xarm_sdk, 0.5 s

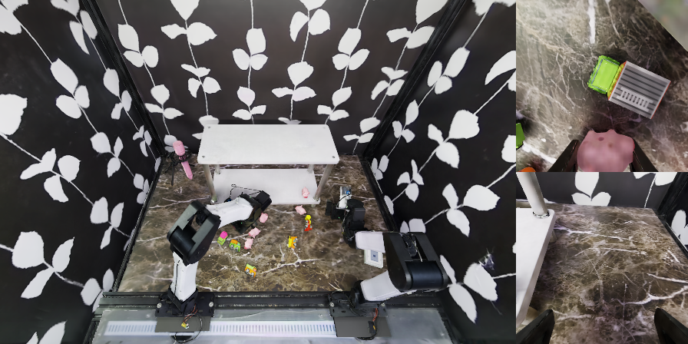R 385 -312 80, 88 -10 -46, -7 -99 8, 92. L 303 123 22, 23 25 -94, 72 -69 -1, 43. Camera -110 60 906, 63 -1 -78, 0 -100 1
right.set_servo_cartesian([385.3, -312.2, 79.6, 170.3, -62.1, 4.8])
right.set_gripper_position(850)
left.set_servo_cartesian([303.2, 123.1, 22.3, -179.7, -19.6, 45.9])
left.set_gripper_position(403)

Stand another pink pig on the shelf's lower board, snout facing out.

right.set_servo_cartesian([385.4, -312.2, 79.7, 170.2, -62.1, 4.8])
left.set_servo_cartesian([272.7, 76.2, 114.2, -178.5, -22.5, 20.2])
left.set_gripper_position(380)
